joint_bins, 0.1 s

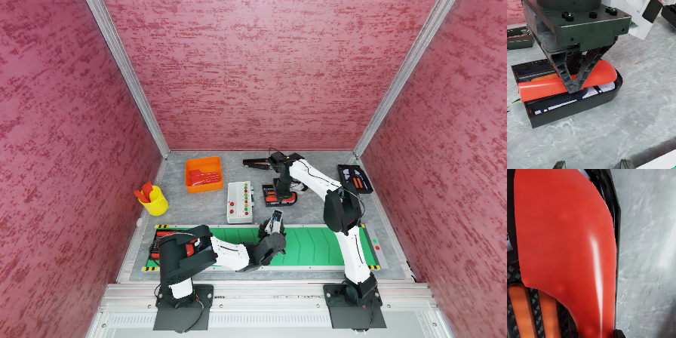R joints 31 130 115 -73 -5 112, 378 -62 80, -2 9 -100, -99 -15 1, 19. L joints -70 100 38 35 -45 -20, 250 -39 117, 88 -35 -31, -37 -93 1, 33. Camera -120 67 892, 64 -1 -77, -1 -100 1

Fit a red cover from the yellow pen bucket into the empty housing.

127 131 131 126 130 127 16 128 128 128 128 128 128 92
